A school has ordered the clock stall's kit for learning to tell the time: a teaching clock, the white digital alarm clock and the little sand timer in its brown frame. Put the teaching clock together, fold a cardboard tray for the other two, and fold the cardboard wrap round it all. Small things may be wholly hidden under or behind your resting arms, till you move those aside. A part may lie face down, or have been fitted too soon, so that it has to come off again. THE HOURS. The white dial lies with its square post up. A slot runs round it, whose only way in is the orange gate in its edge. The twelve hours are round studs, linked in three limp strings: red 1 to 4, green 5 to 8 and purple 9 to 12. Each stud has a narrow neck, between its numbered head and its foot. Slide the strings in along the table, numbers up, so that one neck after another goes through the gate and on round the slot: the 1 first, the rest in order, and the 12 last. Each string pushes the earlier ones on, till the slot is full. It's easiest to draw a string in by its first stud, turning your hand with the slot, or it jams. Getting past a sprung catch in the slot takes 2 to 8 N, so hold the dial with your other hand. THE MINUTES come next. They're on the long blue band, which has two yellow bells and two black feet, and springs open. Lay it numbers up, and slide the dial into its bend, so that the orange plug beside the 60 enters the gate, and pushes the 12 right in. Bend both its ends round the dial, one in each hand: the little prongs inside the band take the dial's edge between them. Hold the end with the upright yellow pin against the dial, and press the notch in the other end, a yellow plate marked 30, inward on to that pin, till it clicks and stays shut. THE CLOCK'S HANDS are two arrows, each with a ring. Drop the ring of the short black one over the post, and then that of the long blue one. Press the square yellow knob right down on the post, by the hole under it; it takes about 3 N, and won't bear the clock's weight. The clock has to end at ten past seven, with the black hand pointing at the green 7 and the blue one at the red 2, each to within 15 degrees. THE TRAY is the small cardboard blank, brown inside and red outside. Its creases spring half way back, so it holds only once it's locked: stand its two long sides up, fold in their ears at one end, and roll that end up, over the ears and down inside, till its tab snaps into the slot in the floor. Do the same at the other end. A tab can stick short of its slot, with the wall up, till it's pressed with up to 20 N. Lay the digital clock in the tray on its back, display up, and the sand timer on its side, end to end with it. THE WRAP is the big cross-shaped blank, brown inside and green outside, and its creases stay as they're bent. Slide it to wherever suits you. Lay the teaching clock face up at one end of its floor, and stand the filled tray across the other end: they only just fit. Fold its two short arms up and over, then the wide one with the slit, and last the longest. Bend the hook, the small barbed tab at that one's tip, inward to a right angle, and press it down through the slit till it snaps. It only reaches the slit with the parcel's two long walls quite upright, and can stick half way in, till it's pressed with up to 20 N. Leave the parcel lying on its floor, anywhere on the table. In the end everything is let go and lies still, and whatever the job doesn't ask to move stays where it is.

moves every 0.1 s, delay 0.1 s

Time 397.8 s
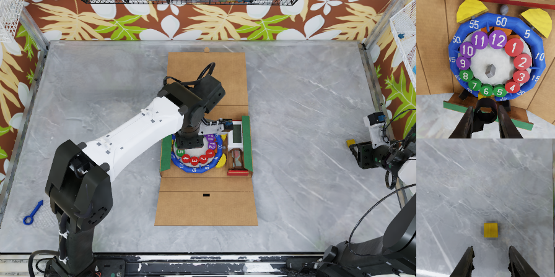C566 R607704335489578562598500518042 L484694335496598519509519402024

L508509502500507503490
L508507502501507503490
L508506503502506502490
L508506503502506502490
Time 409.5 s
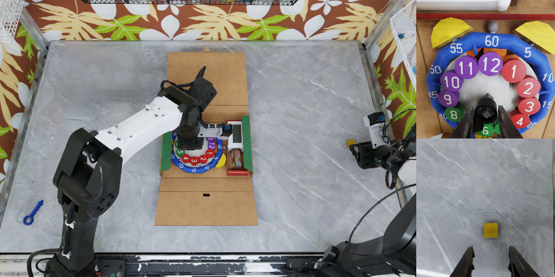C566 R607704335489578562598500518042 L488707337513599507501507400024

L503504499499501497490
L503501500499501497490
L503501500
L503503500
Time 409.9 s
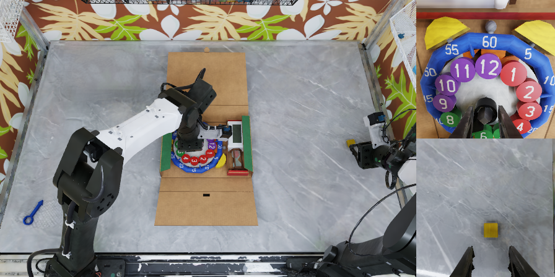C566 R607704335489578562598500518042 L488708336513599507501507400024

L503503500
L503502500
L502502500
L502502500
L502502499
L502502499
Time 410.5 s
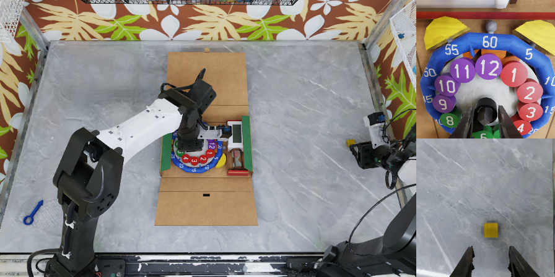C566 R607704335489578562598500518042 L488708337513599507501507400024

L502501499
L502501499
L502501499
L502500500
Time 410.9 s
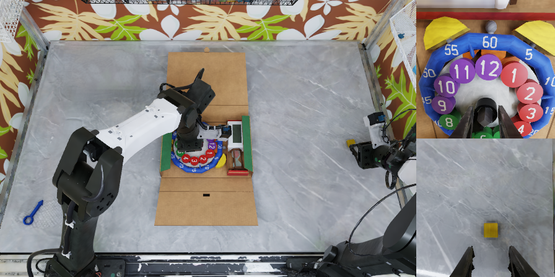C566 R607704335489578562598500518042 L488708336515599506501506400024

L502500500
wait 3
L501502500
L501504500
L501504500
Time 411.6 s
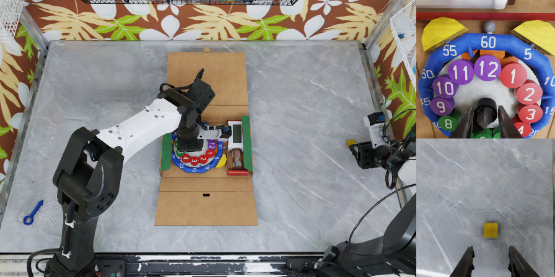C566 R607704335489578562598500518042 L488709336515599506501506400024

L501503500
L500502500500500499514
L500502500500500499508
L501502500500500499507
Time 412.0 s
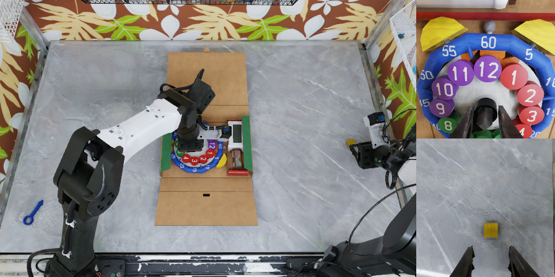C566 R607704335489578562598500518042 L489709337517598506500506400033

L497502499
L496502499
L496501499
L497500500
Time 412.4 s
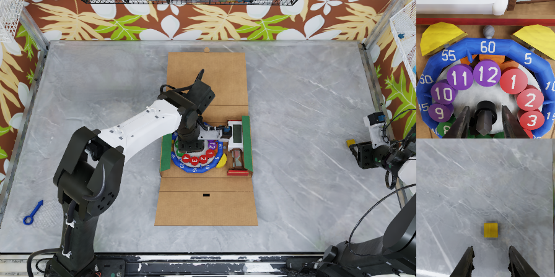C566 R607704335489578562598500518042 L489710336518598506500506400033

L497499500
L497499500
L497493500
L497488500
L497478500
L499467502
L500462504
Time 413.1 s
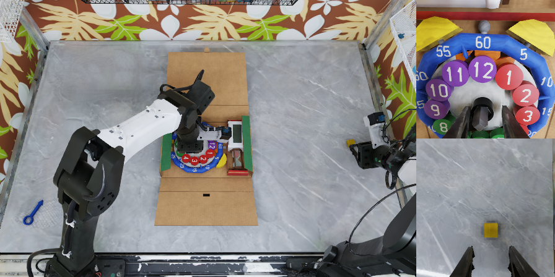C566 R607704335489578562598500518042 L488708335516599504500504400033

L500460503
L485466494501494500500
L471470487500489501500
L460473483500485501500
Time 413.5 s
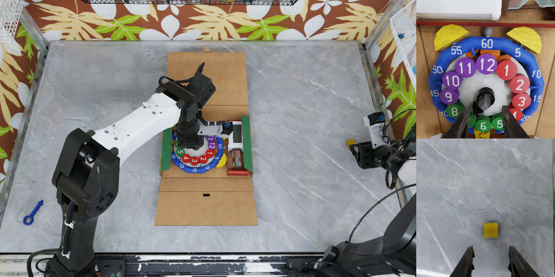C566 R607704335489578562598500518042 L486702335515599504503503400033

L468478488500487500500
L469481488500486500500
L469484487500485500500
L462484482499483500500
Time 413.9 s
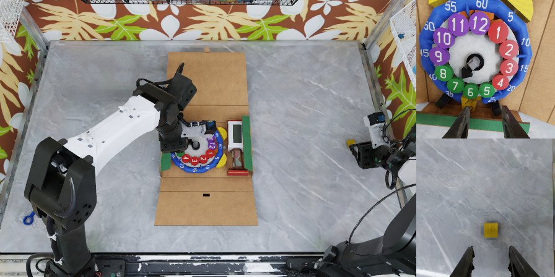C566 R607704335489578562598500518042 L473698328512599502518500402033

L472482489501486500500
L471481490502485500500
L469483487501485500500
L461485482500482501500
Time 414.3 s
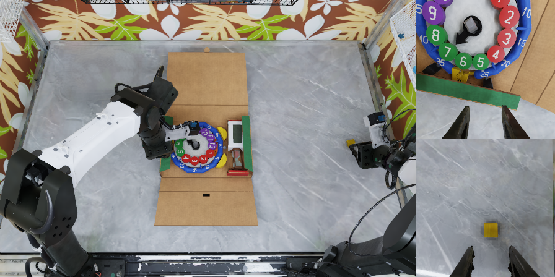C566 R607704335489578562598500518042 L465696324512599502529499404033

L470485488501486501500
L471485487501486501506
L468486484500485501506
L460486481499483501500
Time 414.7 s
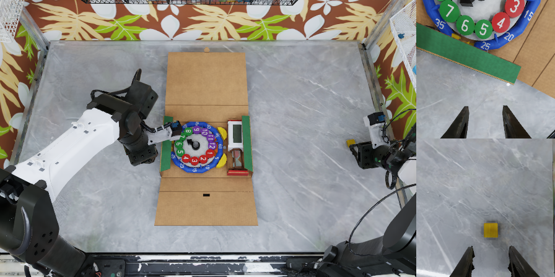C566 R607704335489578562598500518042 L453693319510599503545498410038

L469486486500486501500
L470487485500487501500
L468490482499486502500
L460489479499483502500
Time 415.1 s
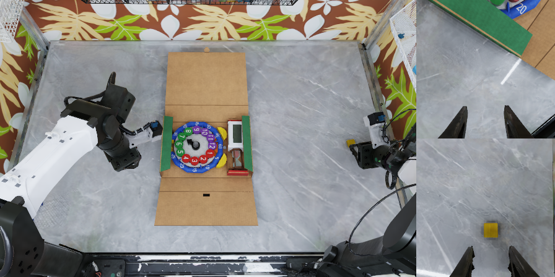C566 R607704335489578562598500518042 L444691316509600503555498416038

L469489484500486502500
L470492483500487502500
L468496481499487502500
L460499478498484502500
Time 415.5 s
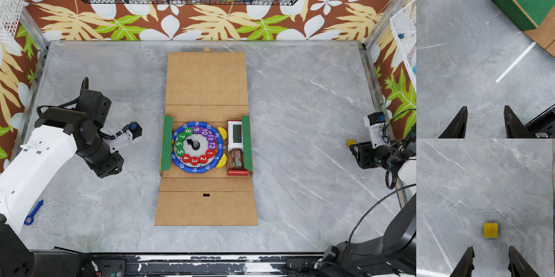C566 R607704335489578562598500518042 L433690311507600503566498425038

L469496483499487502500
L471499483500488502505
L469503482500488502505
L462506479500486503500
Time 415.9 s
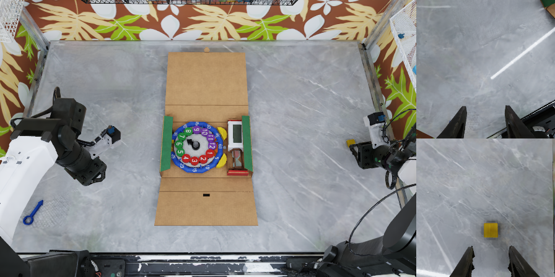C566 R607704335489578562598500518042 L421692304505600501579496439042

L471503487501490503500
L472503488502491503500
L470505488502490503500
L462507484502486503500
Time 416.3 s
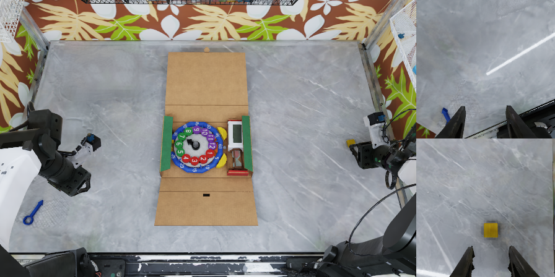C566 R607704335489578562598500518042 L413694299504600500586496449042

L471504489502491503500
L471504490502491503500
L468505489502491504500
L462508485502488504500
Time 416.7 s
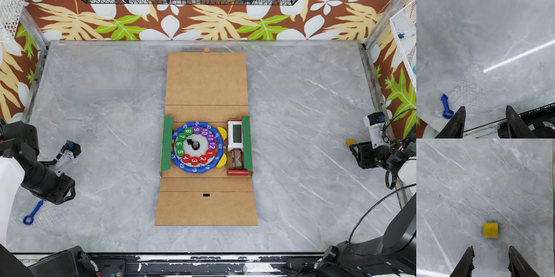C566 R607704335489578562598500518042 L403697294503600499593497462042

L471505489502491504500
L471505490502492504500
L467506490502491504500
L462508486501488504500
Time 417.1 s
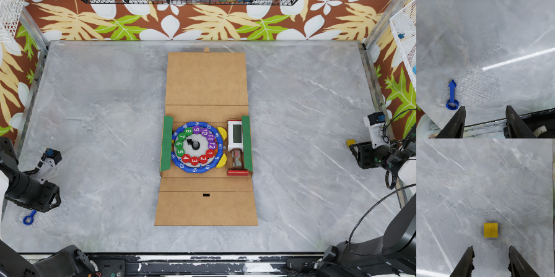C566 R607704335489578562598500518042 L393700290501600500597499475042

L470507489501491503500
L475506492501494503500
L478505493501495503500
L479505493501494503500
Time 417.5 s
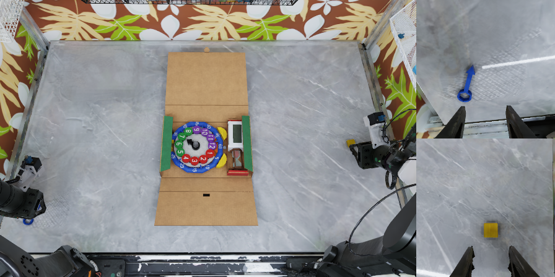C566 R607704335489578562598500518042 L384702286500600500599500487042

L482505494500495503500
L485503495500496503500
L489502497500498502500
L489501497500498502500
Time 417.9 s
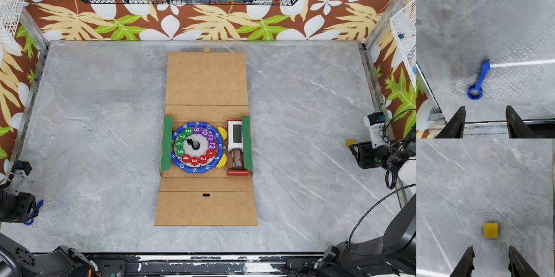C566 R607704335489578562598500518042 L380704284499600500600501492042

L490501497500498502500
L489501497501497502500
L488500497501497503500
L489500498501497503500
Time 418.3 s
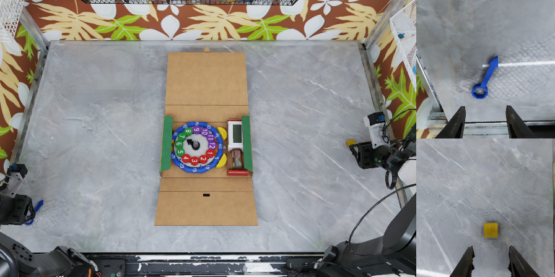C566 R607704335489578562598500518042 L377705282498600500600502496042

L492499499
L495499500
L496499500
L497498500
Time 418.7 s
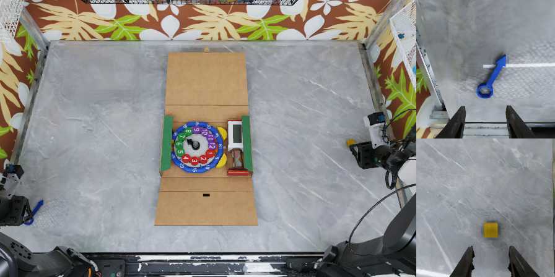C566 R607704335489578562598500518042 L376705282497600500600503497042

L497498500
L497498500
L498499500
L498499500
L498499500
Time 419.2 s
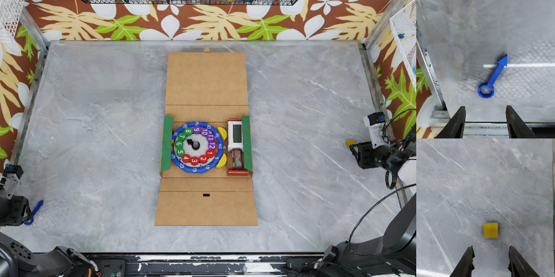C566 R607704335489578562598500518042 L376705282497600500600503497042

hold
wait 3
L500505500
L500512500
L501518499
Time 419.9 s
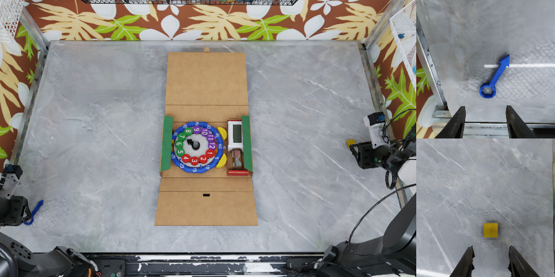C566 R607704335489578562598500518042 L375707282495600501600505497042

L502522498
L501521498
L500519499
L499514500
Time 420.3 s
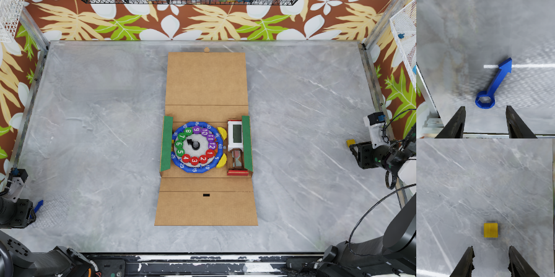C566 R607704335489578562598500518042 L376712282496600500600504497042

L499511501
L499507500
L501505499
L502505499
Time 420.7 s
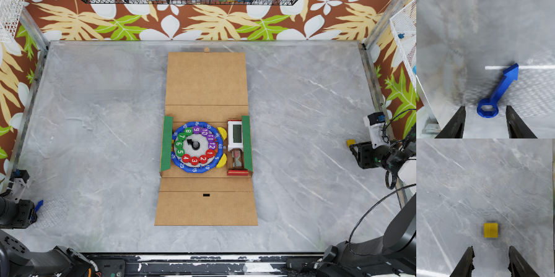C566 R607704335489578562598500518042 L375713282495600501600505497042

L503505498
L503504498498500498495
L503504498498500498495
L502502499
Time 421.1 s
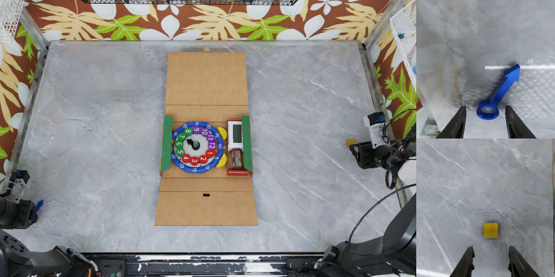C566 R607704335489578562598500518042 L375714282496600500600504497038

hold
hold
hold
L501499500500500500462
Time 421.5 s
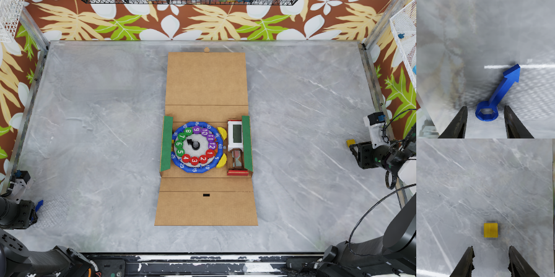C566 R607704335489578562598500518042 L375715282496600500600504497038

L500499500500500500462
L500499500500500500477
L500499500500500500477
L500499501500500500477
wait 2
L499494500
L500490500
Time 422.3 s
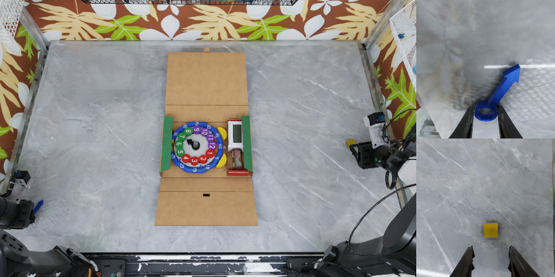C566 R607704335489578562598500518042 L376714281497600500600503497024

L499480500
L498471502
L512473508501507501490
L527480514500514500490
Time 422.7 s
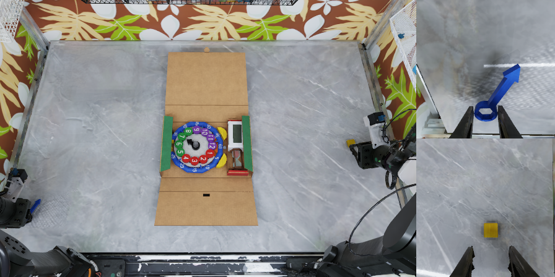C566 R607704335489578562598500518042 L375708282495600500600505496024

L531489511499515499490
L533493510499515498490
L531495508499513498490
L531496508499513498490
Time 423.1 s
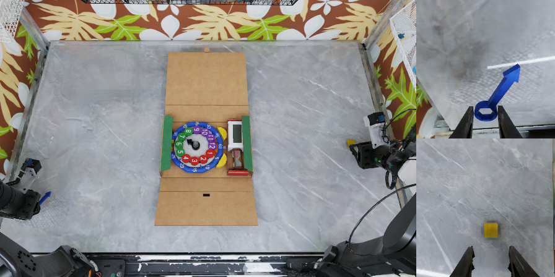C566 R607704335489578562598500518042 L384705288496600501597504478024

L523497505499509499490
L518498503499506499490
L516498502499505499490
L516498503500505499490
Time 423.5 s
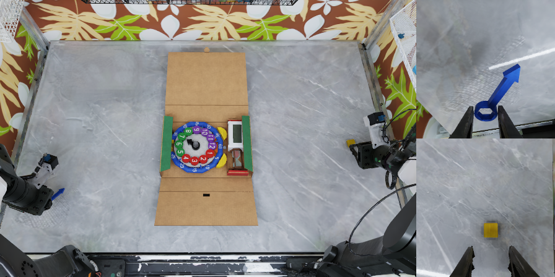C566 R607704335489578562598500518042 L391704290497600500594503467024

L515498503500505500490
L512498502500504500490
L511498502500503500490
L510498501500503499490
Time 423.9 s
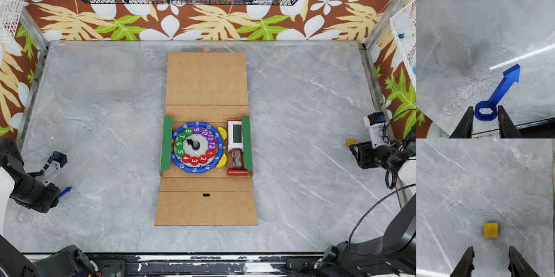C566 R607704335489578562598500518042 L394704292497600500592503460024

L510498501500503500490
L509497502500503500490
L506498501
L503498500
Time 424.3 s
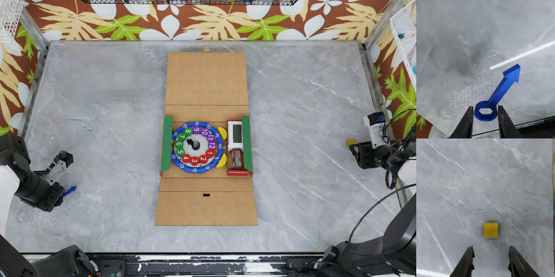C566 R607704335489578562598500518042 L397704293497600499590502456024

L501498500
L501498500
L501498500
L501498500
L501498500
hold
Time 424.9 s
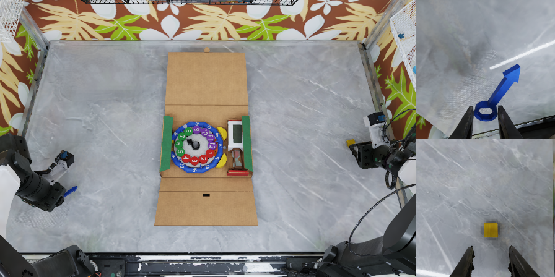C566 R607704335489578562598500518042 L397703293497600499590503457024

hold
hold
L514498506500507499490
L527496513500514499490
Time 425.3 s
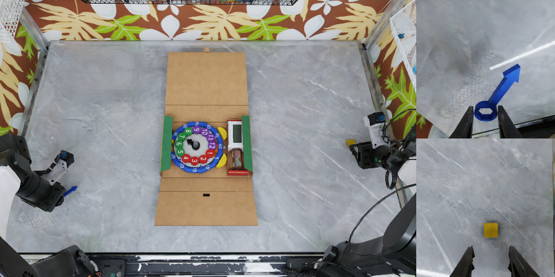C566 R607704335489578562598500518042 L398703293497600500590503456024

L527495513500514499490
L528493516501514499490
L530491519501515499490
L527492517501513499490
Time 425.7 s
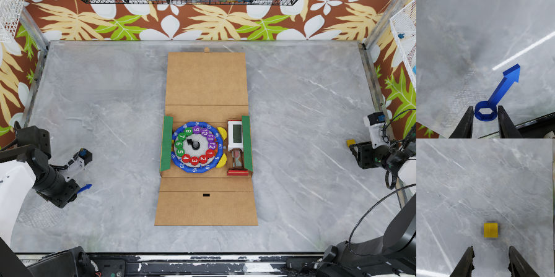C566 R607704335489578562598500518042 L408701297497600500579502439024

L529494518500514499490
L531495517498515498490
L527496516498513498490
L530495517499515498490
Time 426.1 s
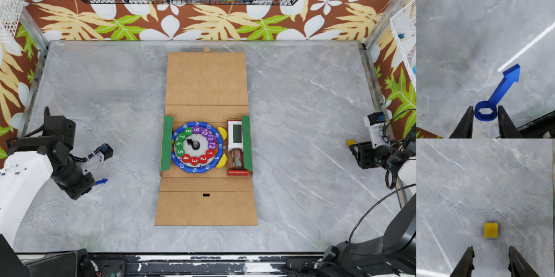C566 R607704335489578562598500518042 L419699303497600500565502424024

L533494517499516498490
L528495515499514498490
L531495517499516498490
L533495517499517498490
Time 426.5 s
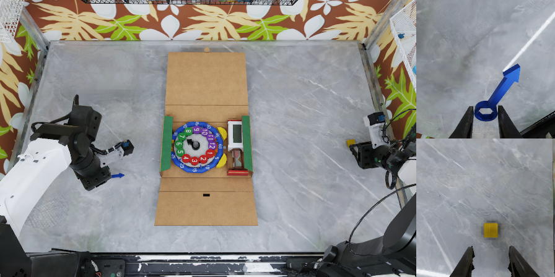C566 R607704335489578562598500518042 L427697307498600501554502416024

L529496515499515498490
L533496516499517498490
L534496516498519498490
L529496515498517498490
